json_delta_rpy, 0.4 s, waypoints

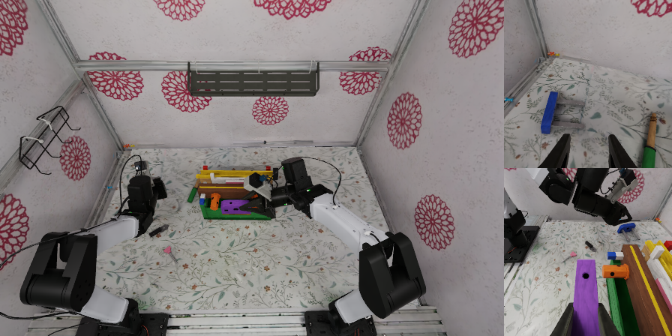R 286 -27 229, 2 94 -35, 100 -2 1, 22. L 439 308 150, 90 20 -39, 23 -97 3, 39. Camera -117 -51 881, 64 0 -77, -1 -100 -1

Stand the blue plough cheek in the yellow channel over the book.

{"right": {"rotation": {"roll": 0.0, "pitch": 0.2, "yaw": -0.1}, "grip": 0.00}, "left": {"position": {"x": 20.8, "y": 68.4, "z": -56.8}, "rotation": {"roll": 11.9, "pitch": 7.9, "yaw": 3.0}}}
